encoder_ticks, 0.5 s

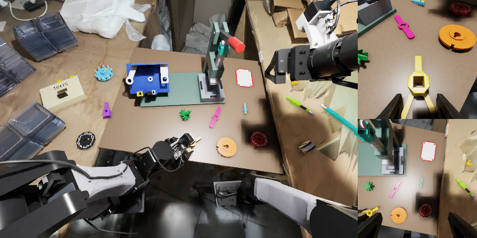R joints -13 76 99 -84 -5 -13, 276 -277 308, 49 -1 -87, 1 -100 2, 92. L joints -58 85 9 44 1 0, 170 -37 21, 43 -72 -54, -86 -52 1, 48. Camera 32 10 599, 41 -4 -91, -6 -100 1
1901,2914,3177,1097,1992,1904,92,1389,3018,2148,2553,2063,2045,48

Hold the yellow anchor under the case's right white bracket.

1901,2914,3177,1097,1992,1904,92,1386,3053,2174,2594,2057,2040,48
